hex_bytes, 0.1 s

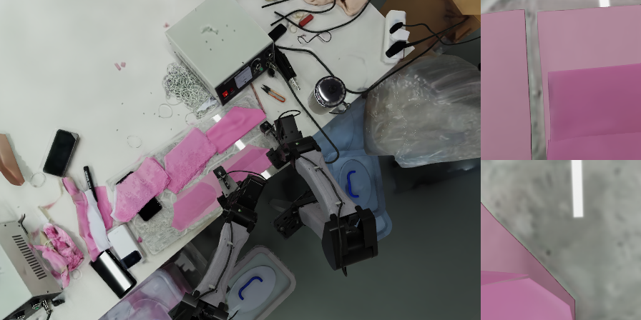R 131 896 134, -12 99 11, 79 3 61, 9. L -31 893 9, -23 91 34, 84 1 54, 9. Camera 937, 0 99 12, 100 0 0

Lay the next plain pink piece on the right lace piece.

7FE7FB7FB800800800FFF8068027FC800800800FFF
